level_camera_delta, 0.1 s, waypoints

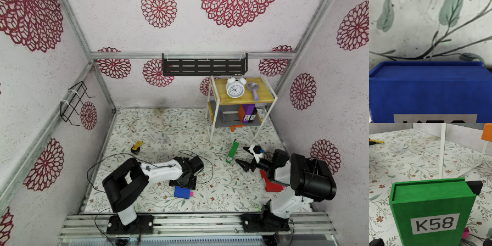R 312 793 435, -77 22 60, 61 -2 79, 92. L -6 857 298, 3 100 9, 99 -1 -15, 77. Camera 880, 0 77 64, 100 0 0

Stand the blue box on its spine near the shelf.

R491495472478507500501 L493507493498500503515
